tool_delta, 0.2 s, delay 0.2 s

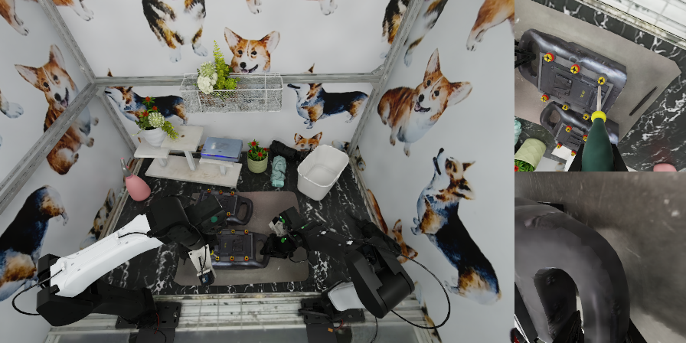R 26 841 312, -66 75 -4, 75 66 2, 32. L -155 650 259, 10 98 15, -93 15 -34, 19. Camera 880, -1 76 65, 100 1 0

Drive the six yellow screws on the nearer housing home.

R500500500500500500468 L514468509499507490481
